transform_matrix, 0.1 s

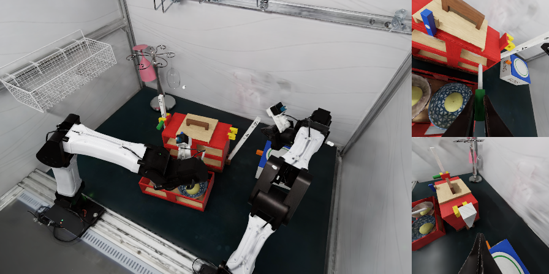R 473 -235 233, 34 84 -43, 93 -37 1, 0. L 268 -75 180, 81 -7 -59, 25 -87 43, 15. Camera -134 -299 817, 61 30 -73, 44 -90 0
right matrix: 0.148 0.931 0.335 0.473 0.401 -0.366 0.840 -0.235 0.904 0.010 -0.427 0.233; gripper: 0.000
left matrix: 0.539 0.245 0.806 0.268 0.495 -0.866 -0.067 -0.075 0.682 0.435 -0.589 0.180; gripper: 0.015

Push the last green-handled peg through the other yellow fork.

left matrix: 0.525 0.169 0.834 0.279 0.531 -0.831 -0.167 -0.121 0.665 0.531 -0.526 0.189; gripper: 0.000
